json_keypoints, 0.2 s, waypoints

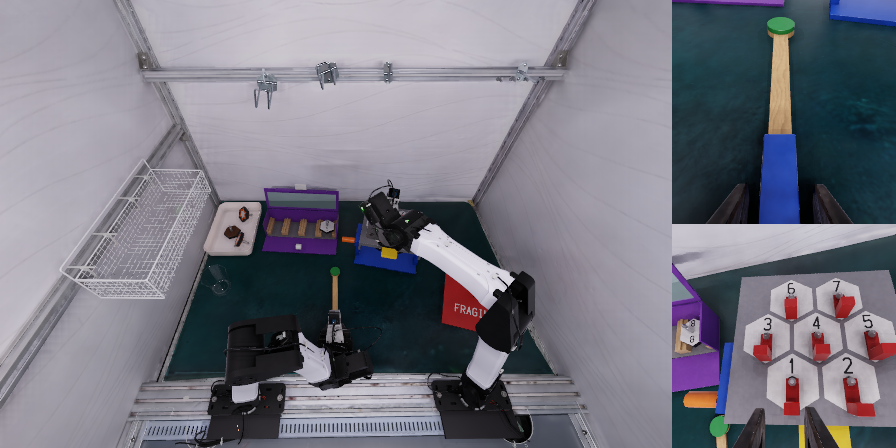R 407 -88 255, 72 -10 -69, -23 -97 -10, 25. L 191 64 15, 88 -3 -47, -2 -100 1, 37. Camera -133 64 887, 66 -1 -75, -2 -100 0
{"right": {"points": [320.8, -76.4, 337.5, 411.9, -66.6, 256.8, 401.5, -110.4, 252.4]}, "left": {"points": [85.2, 66.7, 72.3, 190.2, 35.2, 15.9, 191.4, 92.2, 15.1]}}

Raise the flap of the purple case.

{"right": {"points": [320.9, -76.5, 337.6, 411.9, -66.8, 256.8, 401.6, -110.3, 252.5]}, "left": {"points": [78.5, 70.8, 82.3, 182.8, 35.2, 26.7, 185.4, 92.7, 24.6]}}
